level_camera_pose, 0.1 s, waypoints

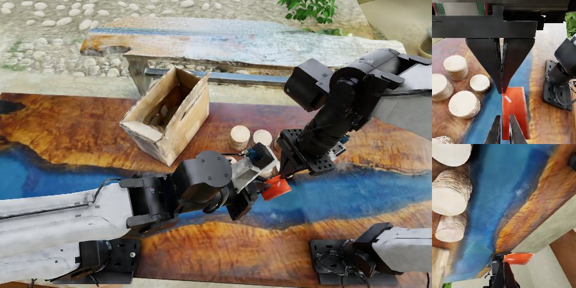R 150 429 146, -31 91 -29, 36 -17 -92, 1. L 104 429 124, 86 45 24, 35 -18 -92, 11. Camera 580, 1 89 46, 100 -1 0
R538607286469591471536483408001 L526607281586545524535482408011

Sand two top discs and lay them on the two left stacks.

R538607286470591471536483408000 L526607282585546524536482408000
